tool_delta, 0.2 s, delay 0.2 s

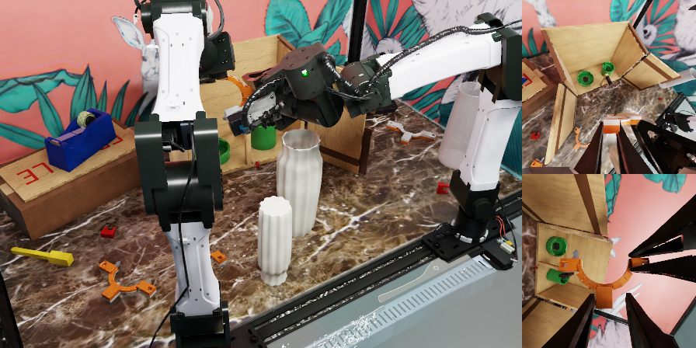R -12 492 874, -63 21 75, -27 -96 5, 43. L -77 463 877, 24 71 66, 96 -28 -5, 18. Camera 797, 0 62 78, 100 0 0

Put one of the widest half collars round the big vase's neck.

R501496501501501499465 L500500500500500500486
